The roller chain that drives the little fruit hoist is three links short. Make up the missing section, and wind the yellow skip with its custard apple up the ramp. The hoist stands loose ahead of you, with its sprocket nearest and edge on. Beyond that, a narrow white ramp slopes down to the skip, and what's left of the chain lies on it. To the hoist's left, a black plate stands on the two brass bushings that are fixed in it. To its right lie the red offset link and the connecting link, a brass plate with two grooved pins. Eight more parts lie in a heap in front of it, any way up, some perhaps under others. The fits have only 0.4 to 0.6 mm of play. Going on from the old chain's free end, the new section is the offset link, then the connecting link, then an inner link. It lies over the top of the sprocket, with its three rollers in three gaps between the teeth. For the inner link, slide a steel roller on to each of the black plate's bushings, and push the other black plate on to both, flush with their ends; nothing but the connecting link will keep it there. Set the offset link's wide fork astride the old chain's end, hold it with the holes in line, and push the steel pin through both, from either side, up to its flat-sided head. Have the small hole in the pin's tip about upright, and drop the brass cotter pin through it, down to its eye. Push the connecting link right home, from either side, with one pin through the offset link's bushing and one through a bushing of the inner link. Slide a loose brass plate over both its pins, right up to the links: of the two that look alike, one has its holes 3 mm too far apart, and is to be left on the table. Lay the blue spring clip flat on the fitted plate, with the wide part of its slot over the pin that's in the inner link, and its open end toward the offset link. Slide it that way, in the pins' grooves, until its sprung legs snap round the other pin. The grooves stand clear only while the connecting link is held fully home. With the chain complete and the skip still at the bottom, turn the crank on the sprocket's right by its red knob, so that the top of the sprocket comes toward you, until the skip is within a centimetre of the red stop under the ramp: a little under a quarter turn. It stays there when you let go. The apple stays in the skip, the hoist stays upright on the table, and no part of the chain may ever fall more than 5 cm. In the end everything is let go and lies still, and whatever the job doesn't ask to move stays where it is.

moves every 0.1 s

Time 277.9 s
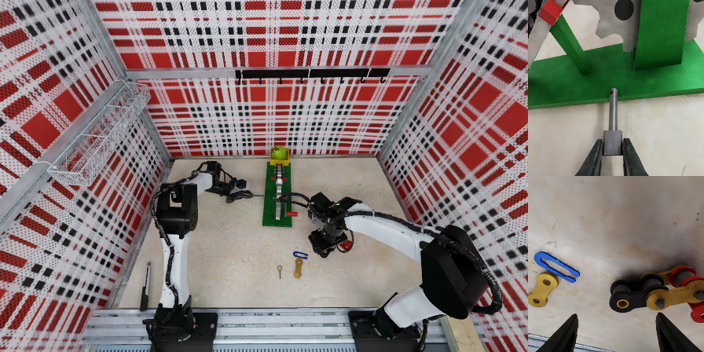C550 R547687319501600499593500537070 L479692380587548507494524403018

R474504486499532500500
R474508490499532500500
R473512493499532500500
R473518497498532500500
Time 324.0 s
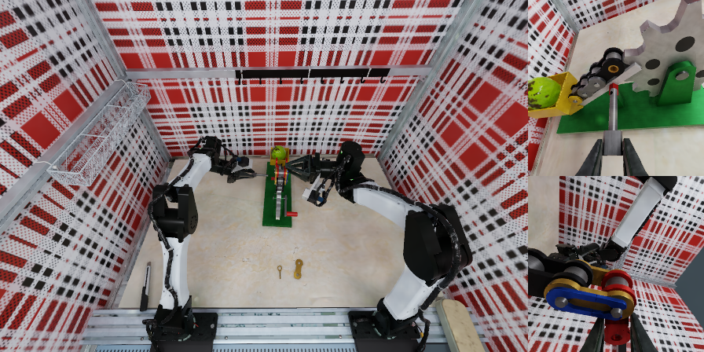C550 R512624361400500507498404473021 L483663387588547511495532405018

R499510503
R499510503
R499508502
R499505501
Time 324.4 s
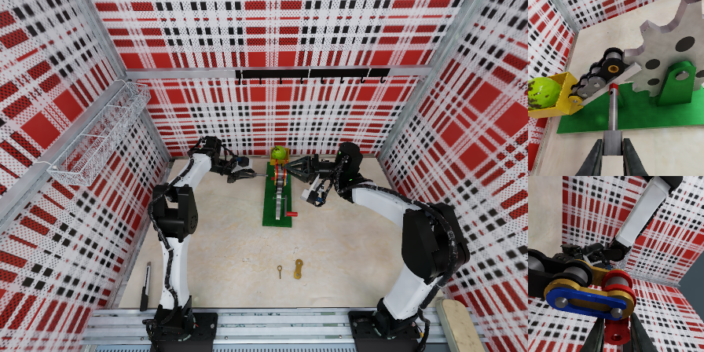C550 R512627362400501508497403475021 L483663387588547511495532405018

hold
R500499499
R500498499
R500498499
R500498499
R500498499
R500498499
R500500499
R500503499
R500505500
R500507500
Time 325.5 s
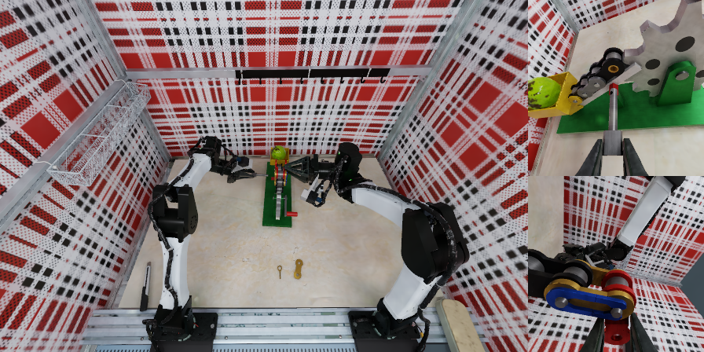C550 R511628362400501508497403475021 L483663387588547511495532405018

R501511503
R502513506
R502513510
R503512513500500501490
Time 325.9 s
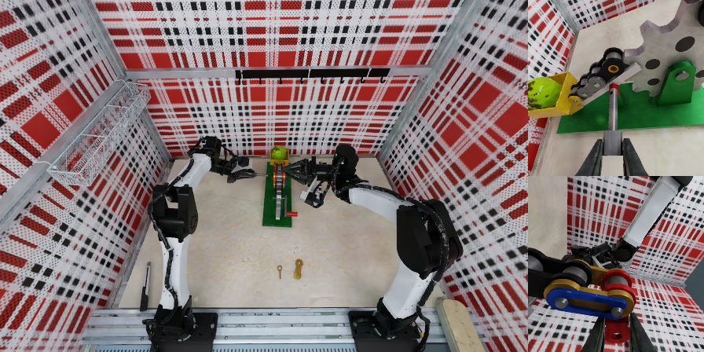C550 R511632363400502507497403476021 L483663387588547511495532405018

R504508516500500501490
R504509518497500501490
R504513520493501501490
R504516520490501501490
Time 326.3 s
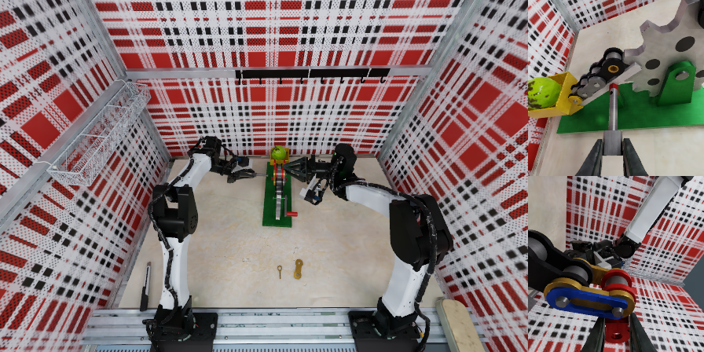C550 R511634368400500507498403477021 L483663387588547511495532405018

R504518518487501500490
R504516517486501501490
R504512514484500501490
R504512514482500502490
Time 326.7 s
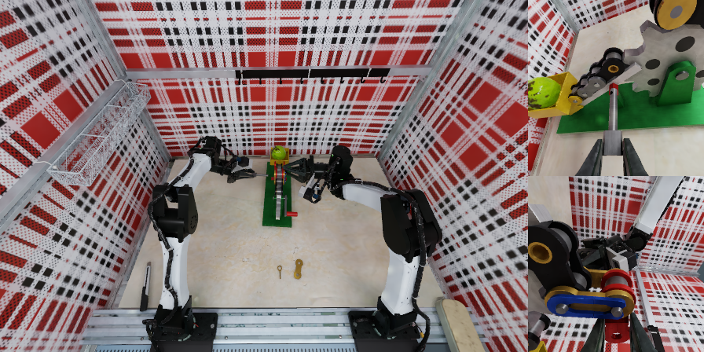C550 R512639372400501508498401488021 L483663387588547511495532405018

R503512513479500502490
R503513513476500502490
R504512512474500502490
R504511512473501502490
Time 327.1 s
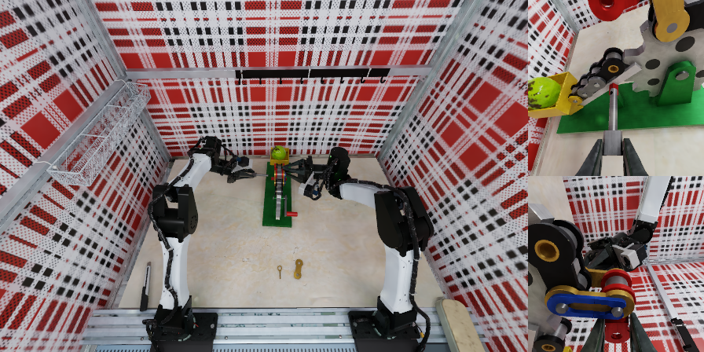C550 R512644375400501506500400509021 L483663387588547511495532405018

R503511512472501502490
R503513512471501502490
R503515513472501502490
R503515512474502502490
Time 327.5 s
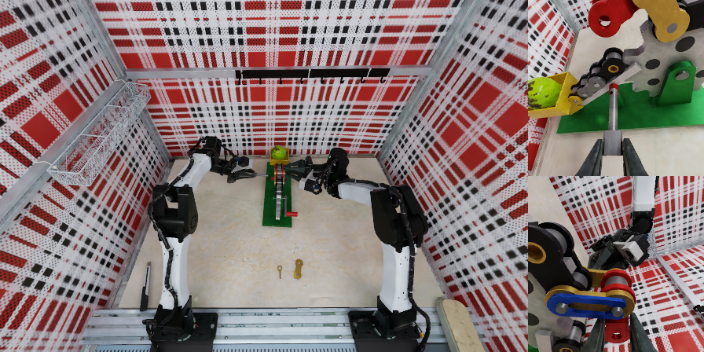C550 R512646377400500506502405532021 L483663387588547511495532405018

R503515511478502501490
R503515511483502500490
R503516511488502500490
R503518511491502500490
